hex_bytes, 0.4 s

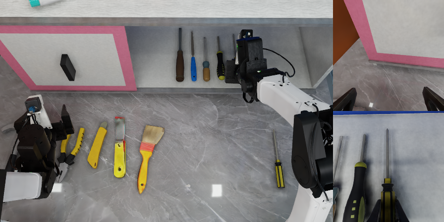R 213 807 516, 2 75 66, 100 0 -3, 20. L -347 795 364, -21 34 92, 98 8 20, 96. Camera 879, -1 91 42, 100 1 0

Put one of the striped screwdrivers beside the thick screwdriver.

803800807800800800FE4800800800800800800000
